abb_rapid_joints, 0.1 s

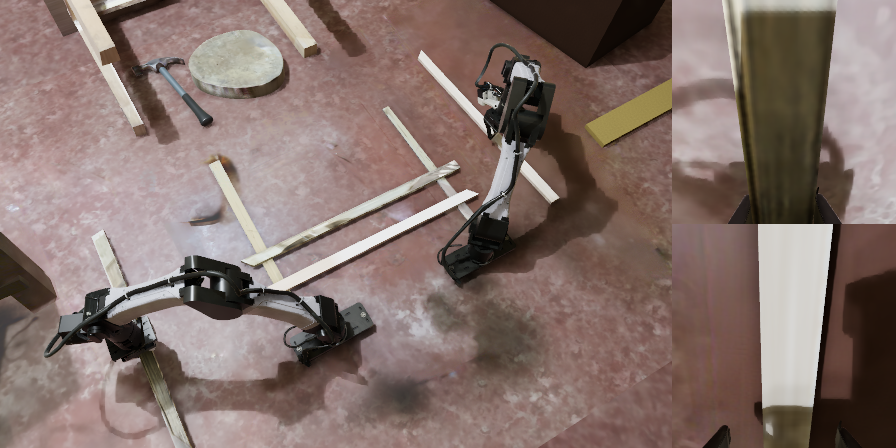R joints -44 125 94 -61 1 -46, 293 -506 36, 0 0 -100, 3 -100 0, 55. L joints 67 134 112 -72 1 67, 169 626 45, -2 -5 -100, 1 -100 5, 32. Camera -378 419 1292, 44 -24 -87, -49 -87 0
T_ROB_R: MoveAbsJ [-44.4,124.5,94.5,-60.5,0.6,-45.8], vmax, fine, tool0;
T_ROB_R: g_MoveTo 55.1;
T_ROB_L: MoveAbsJ [67.5,133.9,112.2,-71.8,0.5,67.2], vmax, fine, tool0;
T_ROB_L: g_MoveTo 31.6;

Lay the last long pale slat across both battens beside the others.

T_ROB_R: MoveAbsJ [-44.4,124.6,94.5,-60.5,0.6,-45.8], vmax, fine, tool0;
T_ROB_R: g_MoveTo 55.7;
T_ROB_L: MoveAbsJ [67.5,130.1,112.9,-73.4,0.8,67.2], vmax, fine, tool0;
T_ROB_L: g_MoveTo 0.0;
